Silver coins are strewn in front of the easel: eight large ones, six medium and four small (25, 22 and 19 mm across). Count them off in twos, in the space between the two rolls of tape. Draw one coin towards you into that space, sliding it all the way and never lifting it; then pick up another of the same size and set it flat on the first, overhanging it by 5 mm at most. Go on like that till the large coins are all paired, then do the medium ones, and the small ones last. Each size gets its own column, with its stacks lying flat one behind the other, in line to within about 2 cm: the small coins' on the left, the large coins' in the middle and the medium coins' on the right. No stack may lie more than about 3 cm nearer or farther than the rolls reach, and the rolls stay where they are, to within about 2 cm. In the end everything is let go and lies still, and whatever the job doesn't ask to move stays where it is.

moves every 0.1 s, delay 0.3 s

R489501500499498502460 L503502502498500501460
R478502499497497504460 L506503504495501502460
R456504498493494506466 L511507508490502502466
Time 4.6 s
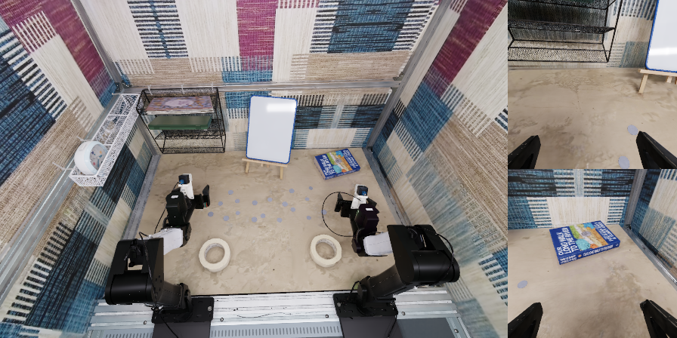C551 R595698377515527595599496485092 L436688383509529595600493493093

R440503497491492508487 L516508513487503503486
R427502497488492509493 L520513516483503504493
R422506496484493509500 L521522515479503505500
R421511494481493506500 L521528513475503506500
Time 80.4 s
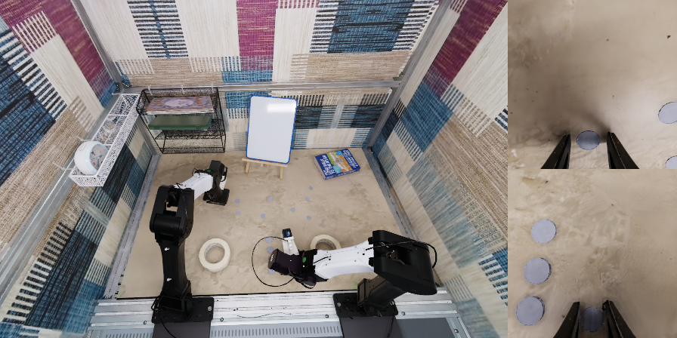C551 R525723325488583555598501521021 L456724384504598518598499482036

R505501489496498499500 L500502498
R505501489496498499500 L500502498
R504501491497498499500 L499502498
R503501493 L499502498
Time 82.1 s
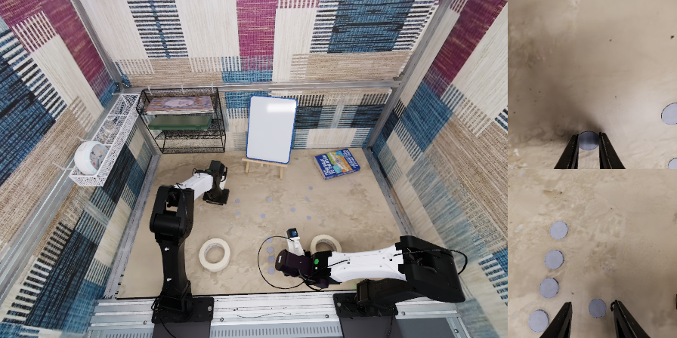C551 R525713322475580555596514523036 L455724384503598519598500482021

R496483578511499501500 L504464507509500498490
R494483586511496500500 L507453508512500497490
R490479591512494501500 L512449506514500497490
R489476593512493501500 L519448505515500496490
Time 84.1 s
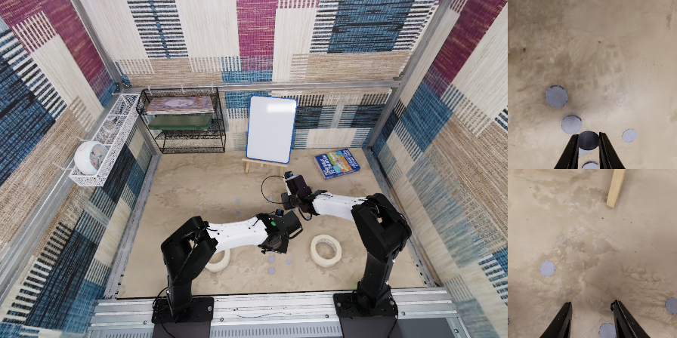C551 R530714385478579557596505529036 L520715326515597519596491472021

R500493509505501500500 L515496498502494500490
R501497505 L510492504503496499490
R501499502 L508487506504497497490
L509485507505498496490
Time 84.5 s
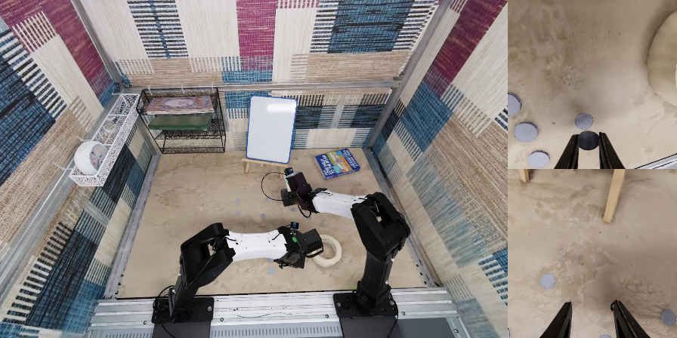C551 R530711389478576561596505528036 L528719318511598517597494476021

R501502499 L510484507505499496490
R501502499 L510484507505499496490
R501502498 L511484507505500496490
R501502498 L511483507505500496490
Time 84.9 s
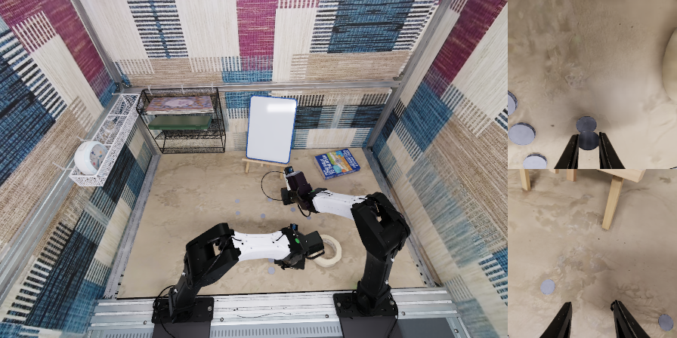C551 R530710390478574563596504528036 L528720318509598516597495478021

R501502498 L511483507505500496490
R501502498 L511482507505500495490
R501502498 L510484506504500495490
R501502498 L507487504503500496490
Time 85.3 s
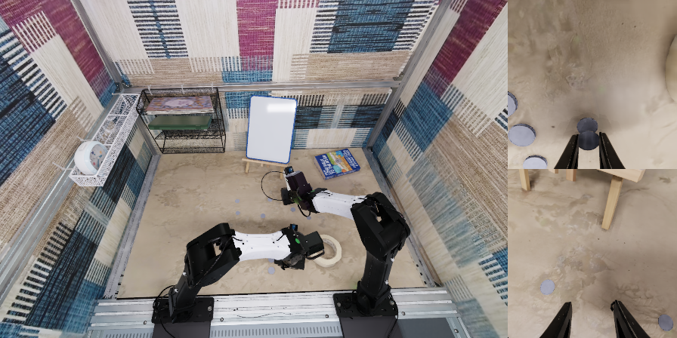C551 R530710390478574563596504528036 L528720318508598517598496478021

R501502498 L506488503502500497490
R501502498 L505489502501500497490
R501502498 L504491501
L500495500
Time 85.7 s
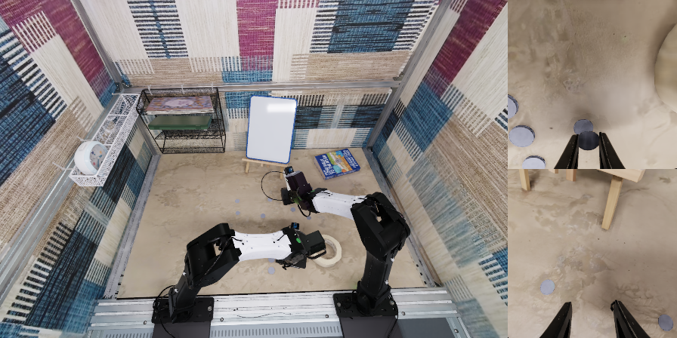C551 R530710390478574563596504528036 L529718319509598520597495478021

L499497500
hold
L499501499
L499502499
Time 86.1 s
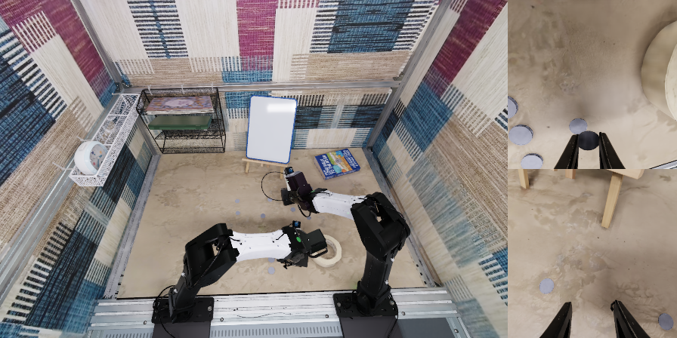C551 R530711389479575563596504528036 L530716319512597521597493478021

L499502499
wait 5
R493500502499500500509 L495510499499500503490
R485499504499500501509 L491519499498500505490
R470499510499500501505 L490523499498500506490
R457498515 L490527498497500507490
R449501515498500500500 L492526497498500507490
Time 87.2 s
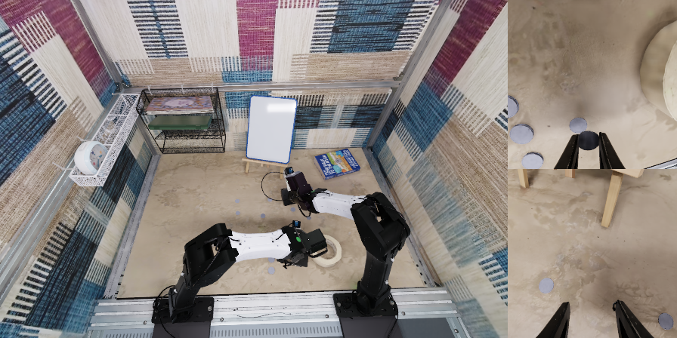C551 R530711390479575562596504528045 L530716319512597520597493478021

R450505511497500499500 L492524497498500507490
R465513507496502498500 L493519498498500505490
R478519502495502497500 L494515499499500504490
R490518498495502497500 L495514499499500504490
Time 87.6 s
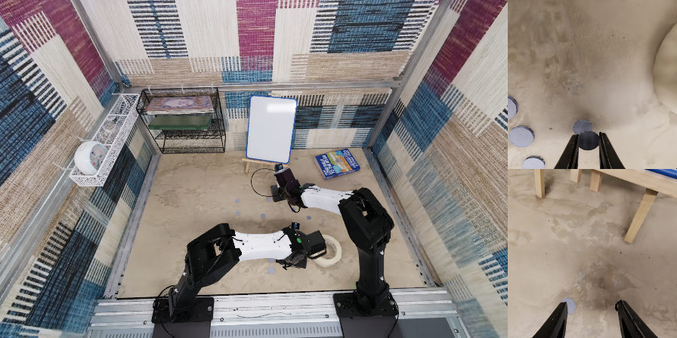C551 R516711395477575562595505530045 L529719319508598519597496478021

R494512497497502497500 L495514499499500504490
R494507498 L495514500499500504490
R493504499499501499500 L496512500499500503490
R492506499 L497508500
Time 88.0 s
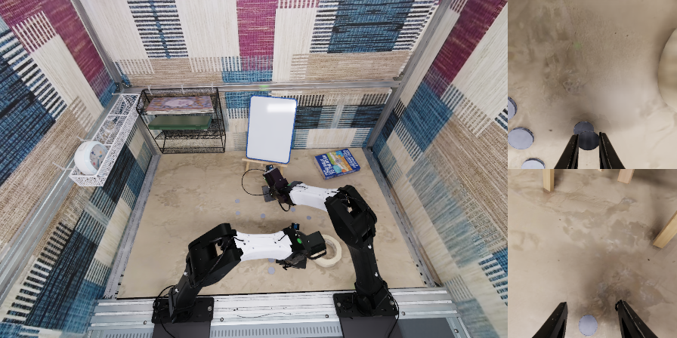C551 R512718396480579558596503529045 L529720319507598519598497478021

R493507499499500499500 L498503500
R494508498499500499500
R493508498499500499500
R494508498
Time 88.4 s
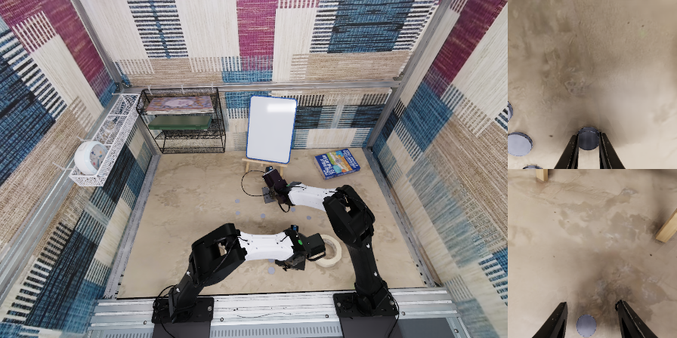C551 R512719395482580557596502528045 L527723318504598518598500478021

R494509498499500499500
R494507499499500499475
R493507499499500499475
R493504499499500499486
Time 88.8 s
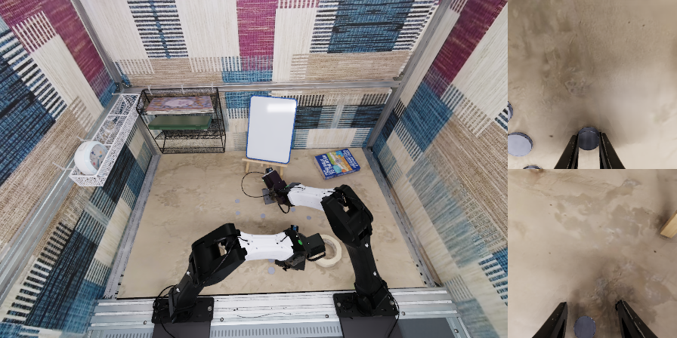C551 R513722395482581556596501528045 L527723318504598518598500478021

R493502500
R493501499
R493501499
R493501499
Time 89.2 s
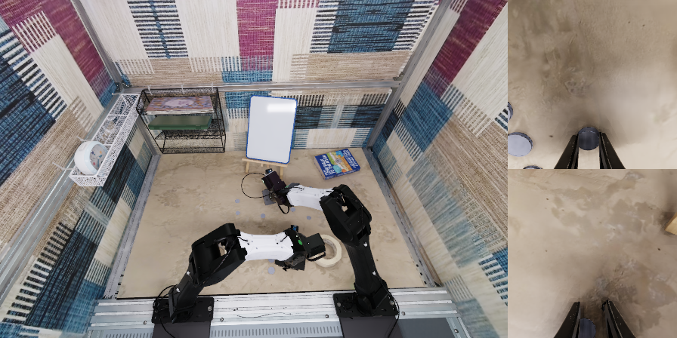C551 R513723395483582555596501528020 L527723318504598518598500478021

R493501499
R494501498
R497501498
hold
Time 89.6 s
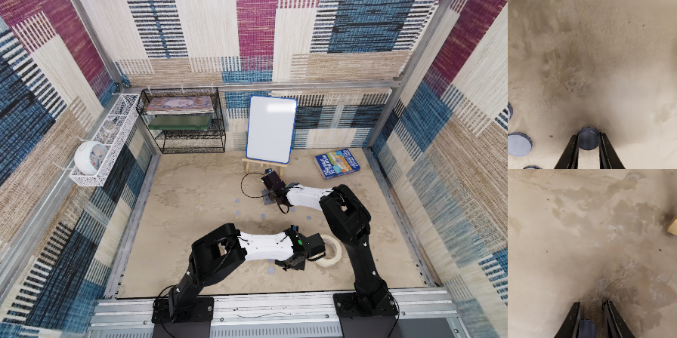C551 R512723395483582555596501528020 L527723318504598518598500478021

hold
hold
hold
hold
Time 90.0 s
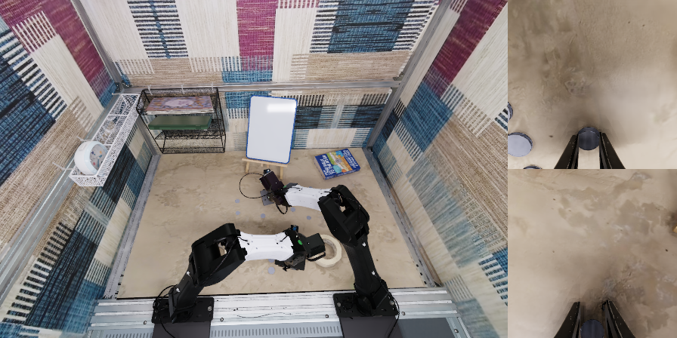C551 R511723394483582555596501528020 L527723318505598518598500478021

hold
L500500500500500500514
L500500500500500500513
L500500500500500500510
L503498500
L503498500
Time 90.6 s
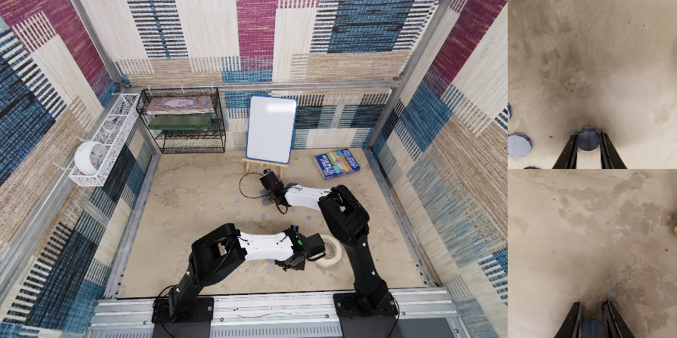C551 R511723394483582555596501528020 L527724318504598518598500478033

L503498500
L505488502501500497500
L508477503502500494500
L508467504503500491500
L508458506504500488500
L499460507504500489512
L487471507503500491512
L464485512503500495507
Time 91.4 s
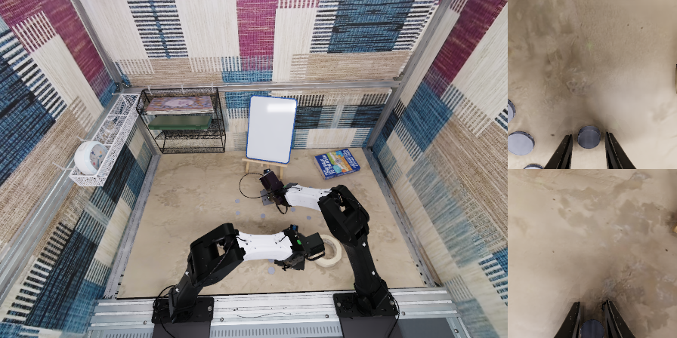C551 R511723394483582555596501528020 L528719319509598519597496478033

L449492518503500496500
R501498496501500501500 L439491528504500495500
R502494493 L440488536506501494500
R504495484 L446488544507503495500
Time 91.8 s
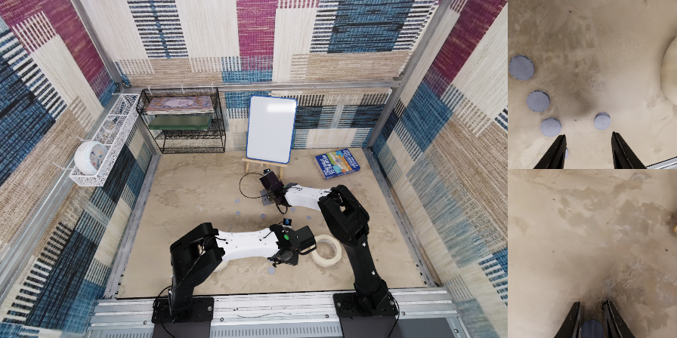C551 R511723394483582555596501528020 L516715322511597521598494480045

R507496475 L451490549508504496500
R509496462 L458492554507506498500
R510496455 L461494557506507500500
R511497449 L470493563505507501500
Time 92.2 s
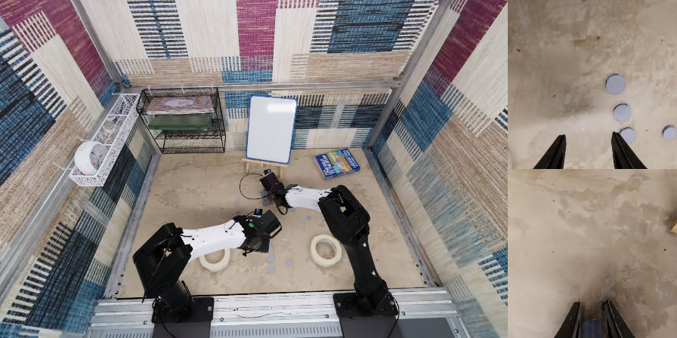C551 R512723393483580557596501527020 L493713335511596526599493485045

R512497447 L477493569504508501500
R512497447 L487493577503508501500
R512497447 L491494579501507501500
R513498447499499502500 L497498573499507501500
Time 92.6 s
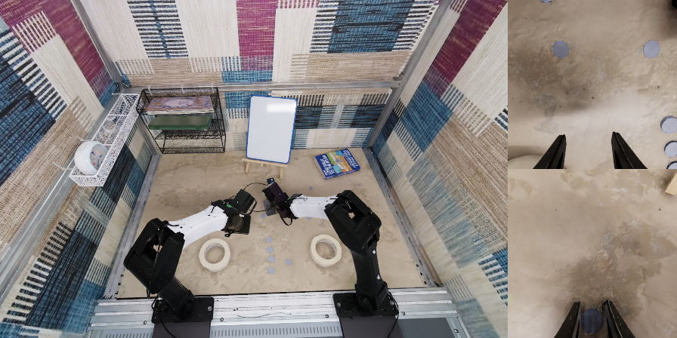C551 R515723379484581557596500528020 L478713355508596528599496486045

R514498447 L501503565497506501500
R514498447 L504511543495505502500
R514498447 L505517527493504502500
R514498447 L504515509494503501500
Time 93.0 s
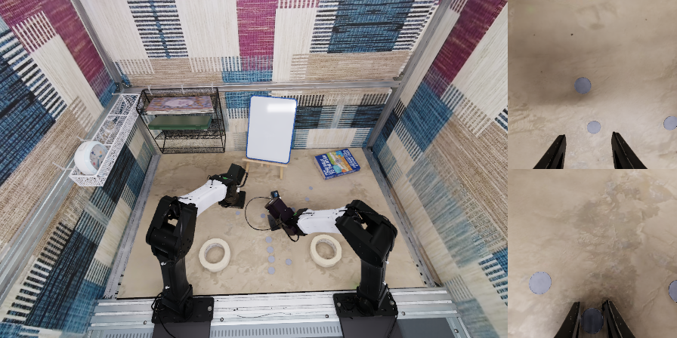C551 R519723363483581556596500530020 L474713382506595529599499484045

R515498448498501501500 L503510501495503500500
R516500453 L502506498497502499500
R516502459498501500500 L503506500498501499500
R515503468 L503508501
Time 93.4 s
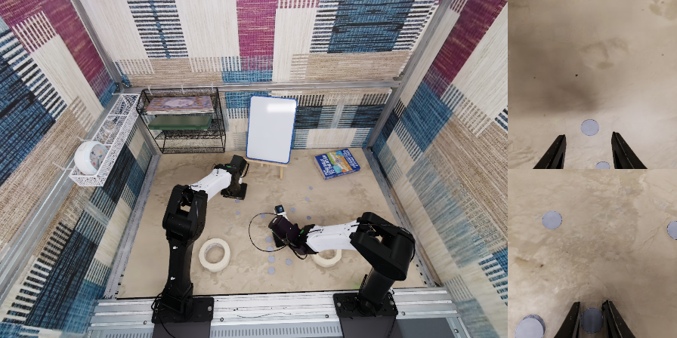C551 R521723346481581556595500532020 L475718387504597523598501481045

R514504474 L503510501498500499500
R512503481 L503510501498500499500
R512502484497501499500 L503510500498500499500
R511502487497501499500 L503510501498500499500
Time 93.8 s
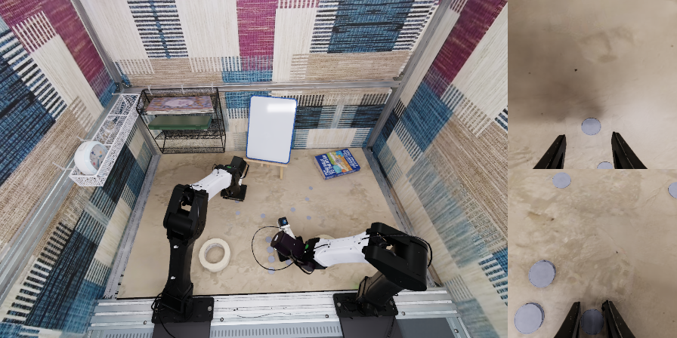C551 R523723336481580557595501532020 L474720387503598521598501481045

R510502489497500499500 L503509501
R510502491497500499500 L503508501498500499491
R509502492497499499500 L504507501499500499491
R509502492497499499500 L504505502499500498495
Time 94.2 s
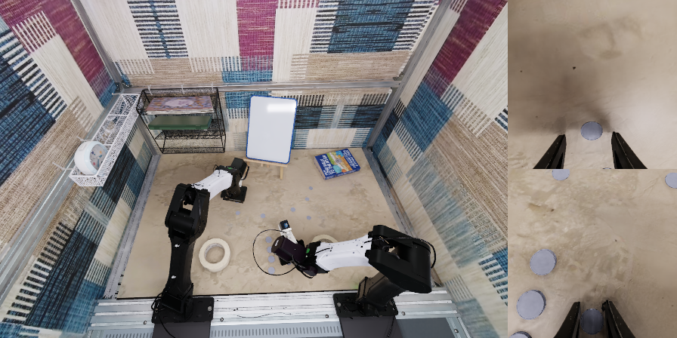C551 R524723334481580557595501530020 L474722386502598519598501481045

R509502492497499499500 L504503503
R507502493 L504502503
R504502495 L504502503
R501502497 L504502503
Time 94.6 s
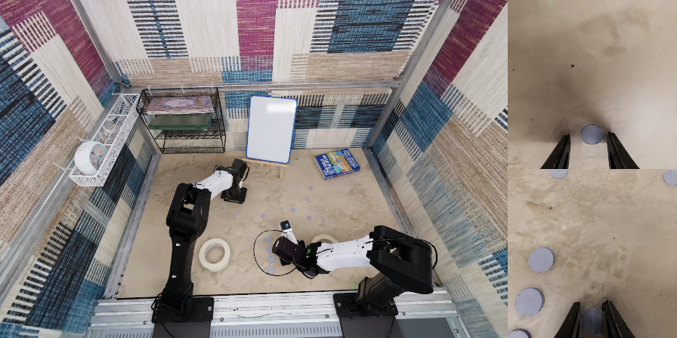C551 R525723334481581556595501530020 L474724386502598517598501481036

R501502498 L504502503
R500502498 L503502502
R500502498 L502502501
R500502498 L501502500
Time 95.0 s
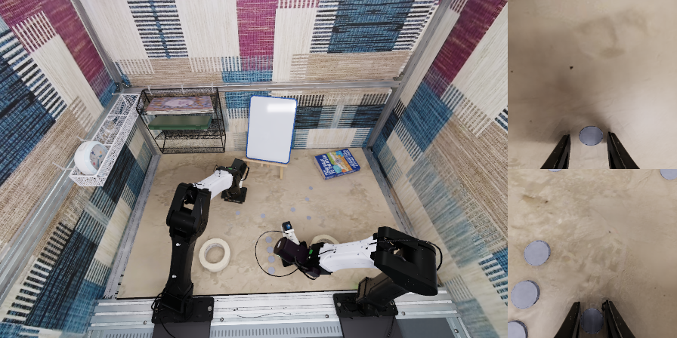C551 R526723333482581555595501530020 L475724386503598517598500481036

R500502498 L501502500
R501501498 L501502500
R501501499
hold
L501502500
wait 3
R495485505505500505516 L500502499500501500476
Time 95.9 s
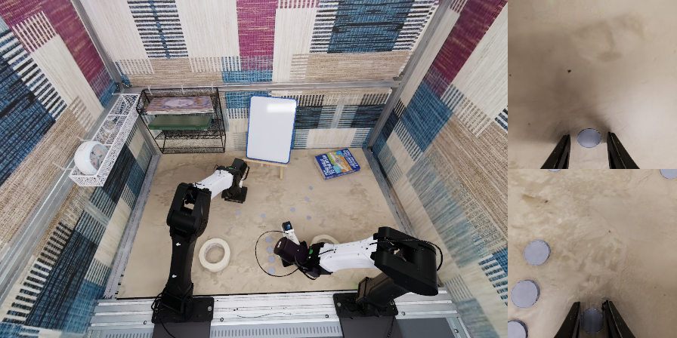C551 R526723333481581555595501530020 L475724386504598518598500481036

R490470510509501511516 L500502499500501500476
R488457515511501515510 L500502498499500501487
R480444521514501520500 L500502496499500501492
R481448529514500517500 L500502496499500501492
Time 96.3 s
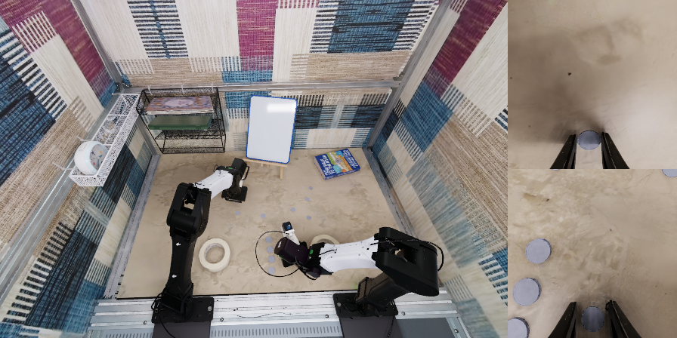C551 R527723331481582554595502531035 L475724387504598519598499481021

R486458534513499513500 L498502497499500501492
R493470553512495507500 L499489500502500500490
R495474568512491503500 L501477503504500499490
R495474583512486501500 L503465503507500498490
